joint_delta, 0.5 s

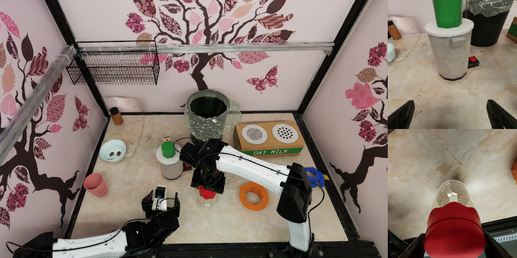R joints 56 114 105 -82 0 72, 205 9 152, -1 -1 -100, -27 -96 1, 67. L joints -70 44 6 -1 -60 -30, 202 182 114, 95 -7 -31, -10 -99 -7, 91. Camera -132 62 905, 65 0 -76, -2 -100 -1

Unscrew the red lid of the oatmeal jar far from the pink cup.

R405564594466502585459 L242753533486320229500
